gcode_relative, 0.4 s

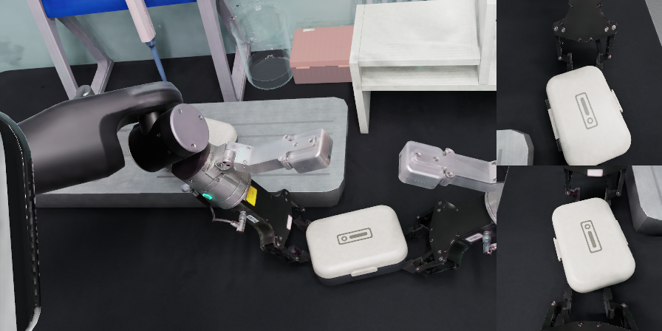R 409 -178 29, -1 70 -71, 100 1 0, 41. L 414 -25 29, 1 -50 -87, -100 -1 0, 41. Camera -5 -189 760, 57 28 -77, 18 -96 -22

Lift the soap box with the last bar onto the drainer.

T1 G91 G1 X1.2 Y2.8 Z1.5 A0.0 B0.0 C0.0 S39.9
T2 G91 G1 X1.0 Y-3.6 Z1.6 A0.0 B0.0 C0.0 S40.0
